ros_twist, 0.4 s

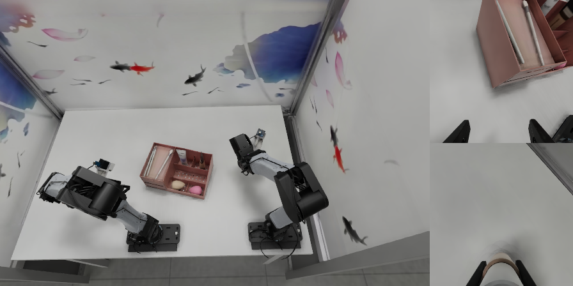R 317 -183 65, 59 -33 -73, -49 -87 1, 30. L 161 347 113, 46 -61 -64, -50 -78 38, 60. Camera -191 -20 990, 52 1 -85, -2 -100 -2

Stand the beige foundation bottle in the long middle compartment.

right_twist: {linear: {x: 0.001, y: 0.009, z: 0.056}, angular: {x: 0.00, y: 0.01, z: 0.00}}
right_gripper: {position: 0.026}
left_twist: {linear: {x: 0.000, y: 0.000, z: 0.000}, angular: {x: 0.00, y: 0.00, z: 0.00}}
left_gripper: {position: 0.060}
